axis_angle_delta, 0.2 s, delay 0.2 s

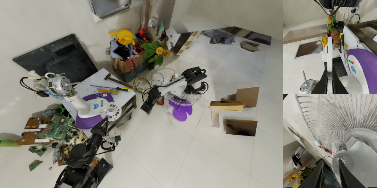R -215 -763 -169, 30 -55 -78, -10 80 -60, 38. L 112 16 189, 37 -92 -16, 11 21 -97, 9. Camera -120 0 700, 29 -40 -87, -81 -58 0

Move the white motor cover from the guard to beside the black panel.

right position: 0.5 -0.7 -1.9; rotation: 0.65 0.69 -0.32 2.0; gripper: 3.9
left position: 0.0 0.0 0.0; gripper: 0.0
